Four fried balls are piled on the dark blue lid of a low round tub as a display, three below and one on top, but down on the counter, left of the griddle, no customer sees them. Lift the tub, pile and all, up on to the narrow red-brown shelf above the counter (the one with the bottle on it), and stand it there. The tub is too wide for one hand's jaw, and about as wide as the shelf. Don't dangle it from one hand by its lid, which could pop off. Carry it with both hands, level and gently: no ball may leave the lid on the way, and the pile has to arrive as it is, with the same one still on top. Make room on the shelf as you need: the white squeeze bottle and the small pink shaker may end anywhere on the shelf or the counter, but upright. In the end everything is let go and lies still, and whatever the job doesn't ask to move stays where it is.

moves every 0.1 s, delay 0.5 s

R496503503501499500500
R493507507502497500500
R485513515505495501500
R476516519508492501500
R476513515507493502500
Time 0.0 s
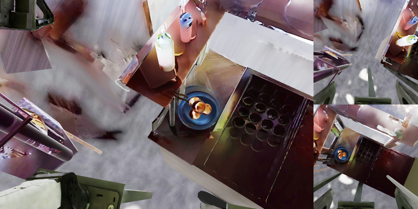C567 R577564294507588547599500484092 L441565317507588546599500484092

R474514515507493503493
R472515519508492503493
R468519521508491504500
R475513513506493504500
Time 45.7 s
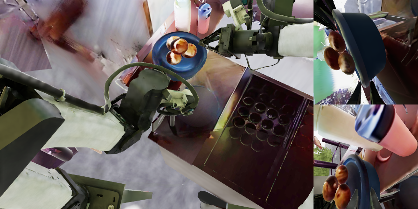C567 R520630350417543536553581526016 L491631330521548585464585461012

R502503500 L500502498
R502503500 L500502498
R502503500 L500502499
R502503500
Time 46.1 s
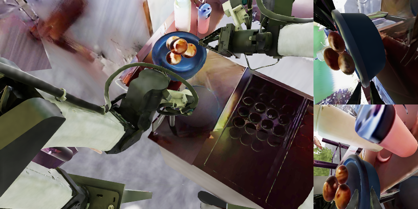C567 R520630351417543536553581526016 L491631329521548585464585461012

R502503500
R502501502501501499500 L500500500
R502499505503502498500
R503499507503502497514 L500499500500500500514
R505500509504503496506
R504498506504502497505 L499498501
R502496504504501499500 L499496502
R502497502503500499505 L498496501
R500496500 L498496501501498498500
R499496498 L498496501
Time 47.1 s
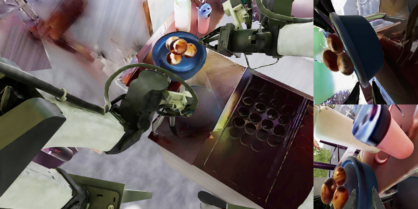C567 R520631352419545538556579525024 L491632329522549584462584461021

R499496498 L499495502501498498500
R499495498 L499495502501498498500
R499495498 L499494502502498498500
R499495498 L499495502502498498500
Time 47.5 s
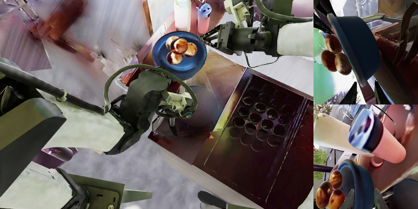C567 R521631354421547541559577526029 L491632328522549584461583461025

R499496498 L499495502
R499496498 L500495501
R499496498 L500496501
R498497498 L500496501
R498497498 L499497501
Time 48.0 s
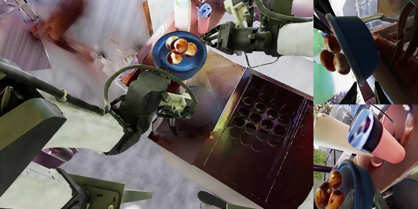C567 R521631354422547541559576526030 L491632328522550584461583461025

R498497498 L499498501
R499497498
R499497498
R499497498
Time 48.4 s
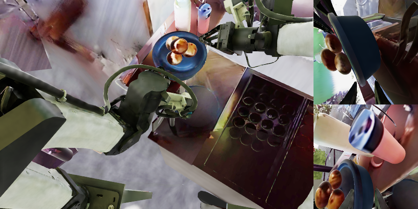C567 R521631354422547541559576527030 L491632328522549584462584461025

R499498498
R499498499
R499498499
hold
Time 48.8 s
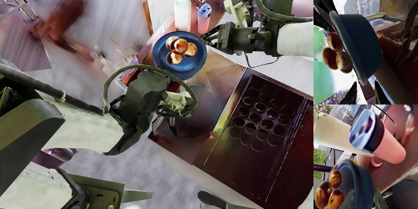C567 R521631354421547541559576527030 L490631329521548585463584461025

R501495500 L500497500500500499505
R502491501502501500500 L500494500501500499505
R503490501 L500494498501500499505
R504488501 L499497496
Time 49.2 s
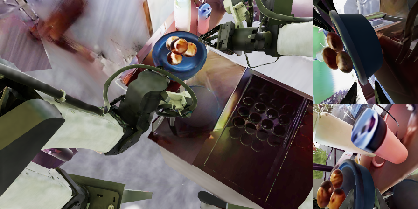C567 R521631354421546540558576528030 L490631329521548585463584461025

R507487500502500500505 L497500493
R510488499501500500505 L496502491
R518486495501501500505 L496500485498500501505
R523484493 L497498480497500502505
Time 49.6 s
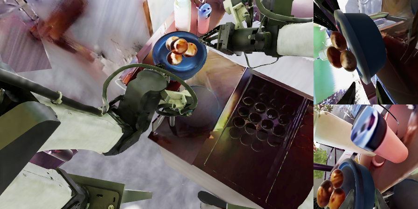C567 R521631353421546540558577528030 L491630329522547586464586463030

R527480491 L498493476
R526480490 L499490477
R522482491503499500500 L497492479
R514486494503499500500 L497496488
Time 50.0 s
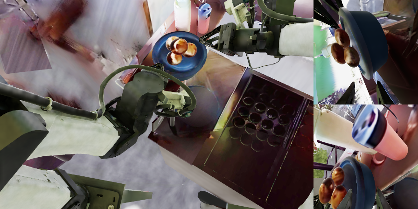C567 R522631352420546539558577527035 L489628327522546586464586463033

R511487496503499500500 L497497490
R511486496503499500500 L497499490
R512486496 L498498489
R512485498504500499500 L498498490
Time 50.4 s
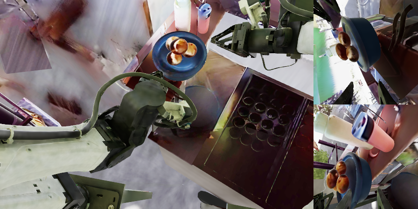C567 R530627349421546540558578525037 L489625320522548585463585462036

R510485498503500499500 L497499490
R508487498 L497500493
R509487499503500499500 L498500493
R510487499503500500500 L498501492
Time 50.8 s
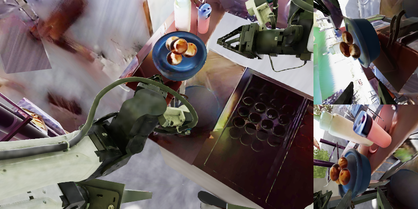C567 R533626347420546539557578525037 L489623316522547585463585462036

R509487500503500500500 L499501493
R507487502503500500500 L499502496
R504487503503500499500 L498504498
R504487504504500499500 L499505498
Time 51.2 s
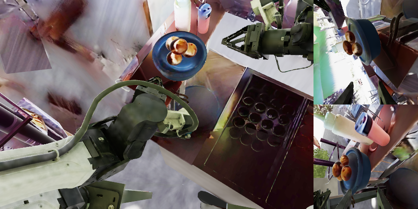C567 R535625345420546539558578526037 L489621314522547586464585462036

R504487504504500499500 L499505498
R504487504503500499500 L499505498
R504489504 L499505498
R503492505503501500500 L499504498
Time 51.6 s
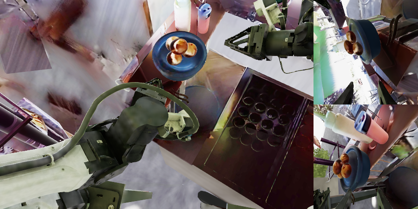C567 R537625344420546538557578525037 L489621312522547586464586462036

R502495503 L499503499
R500498502 L499503499
hold
hold
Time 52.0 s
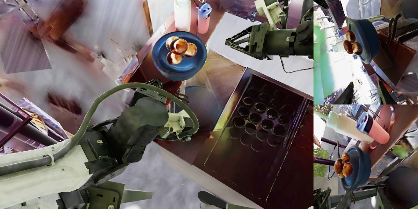C567 R537623344420546539557578526037 L489621312521547586464585462036

hold
hold
hold
R500502499
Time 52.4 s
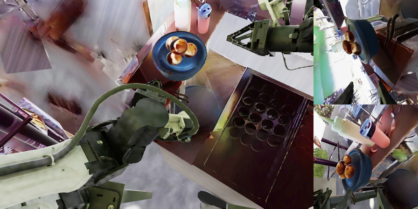C567 R538621345420545540558576528037 L488621312521548585464585462036

R500502499
R500502499
R500502499
R500502499
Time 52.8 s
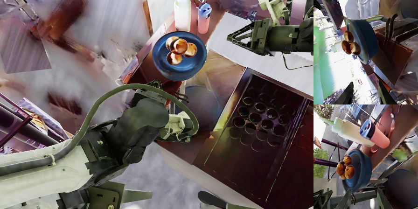C567 R538621345420545540558577528037 L488622312521548585463585461036

R500502499
R500502499
R500502499
R500502499
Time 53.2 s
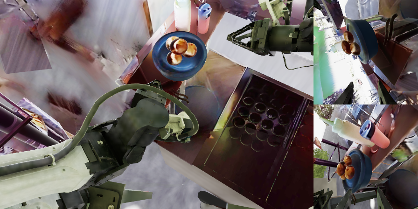C567 R538621345420545540558577528037 L488622312521548585463585461036

R500502499
R500502499
R500502499
R500502499
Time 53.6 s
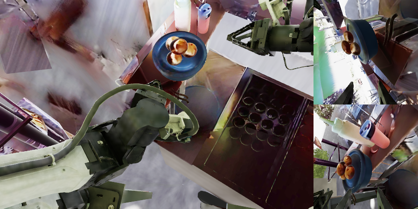C567 R538621345420545540558577528037 L488622312521548585463585461036

R500502499
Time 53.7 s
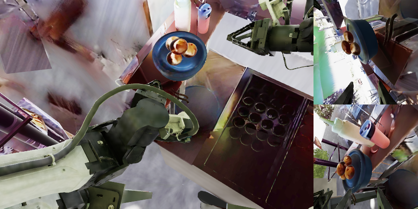C567 R538621345420545540558577528037 L488622312521548585463585461036

done
